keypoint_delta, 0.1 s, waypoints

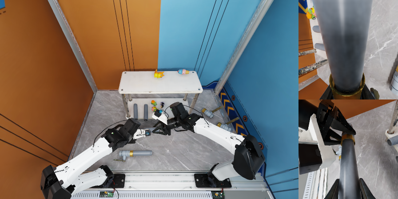R 25 686 353, -86 52 -4, 12 28 95, 33. L -107 715 359, 10 79 61, 5 61 -79, 40. Camera 893, -1 76 65, 100 1 0

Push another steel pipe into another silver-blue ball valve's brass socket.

R503511520496480501492479425 L511549466487379619488416537
